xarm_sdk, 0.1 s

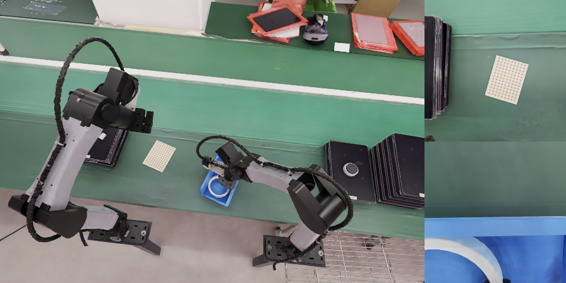R 238 -40 22, 18 29 -94, 94 -33 7, 10. L 277 251 305, 46 1 -89, -2 -100 -2, 93. Camera -120 -15 931, 49 3 -87, 10 -99 2
right.set_servo_cartesian([238.3, -40.4, 22.3, 175.5, -19.0, 71.9])
right.set_gripper_position(88)
left.set_servo_cartesian([277.5, 251.3, 304.9, -178.4, -27.5, -1.9])
left.set_gripper_position(850)

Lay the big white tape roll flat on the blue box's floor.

right.set_servo_cartesian([236.5, -42.3, 11.5, 176.2, -18.0, 72.2])
right.set_gripper_position(0)
left.set_servo_cartesian([277.4, 251.4, 304.9, -178.4, -27.5, -1.9])
